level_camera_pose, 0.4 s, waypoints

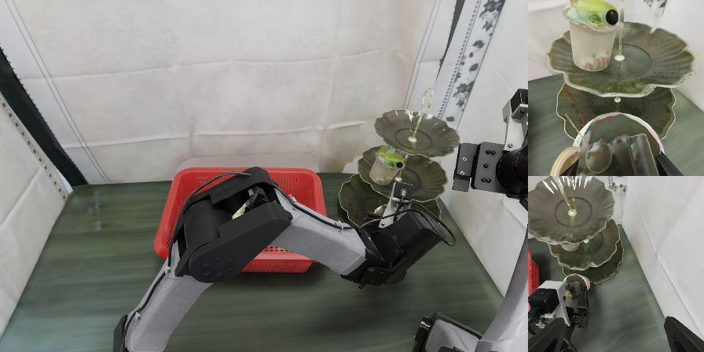R 354 361 416, 20 71 68, 96 0 -28, 92. L 266 559 506, 34 36 87, 93 0 -36, 52. Camera 679, 0 65 76, 100 0 0
R588590354520571568596500472092 L567640376534536587593500464052

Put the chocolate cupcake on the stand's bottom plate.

R589590354520571567596500472092 L570647385529539587594504467011
